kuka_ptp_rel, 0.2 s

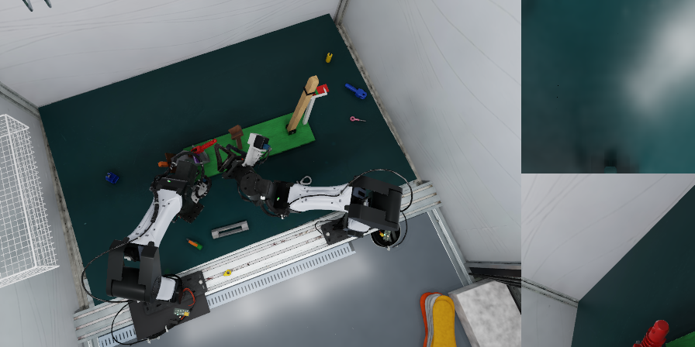R joints 58 92 45 37 41 63, 326 8 207, 95 28 -12, 6 -56 -83, 52. L joints -30 98 57 -55 -3 26, 225 187 20, -7 10 -99, -82 -57 0, 30. Camera 9 12 1093, 23 -8 -97, -34 -94 0

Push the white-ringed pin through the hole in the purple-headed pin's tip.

R: PTP_REL {A1 0.03, A2 0.11, A3 0.04, A4 -0.11, A5 0.01, A6 0.02}
L: PTP_REL {A1 -0.14, A2 0.05, A3 0.05, A4 0.05, A5 0.02, A6 -0.15}
L: GRIP(29.7)
